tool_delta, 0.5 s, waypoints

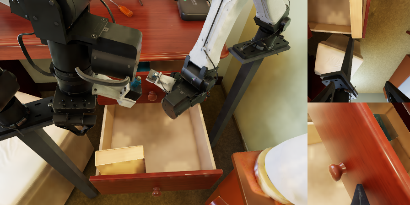R 36 521 480, -48 59 65, 43 -49 76, 0. L -151 334 231, -19 98 -2, 14 1 -99, 81. Camera 842, 0 79 62, 100 0 0

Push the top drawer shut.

R503545536489503495500 L500500500500500500501
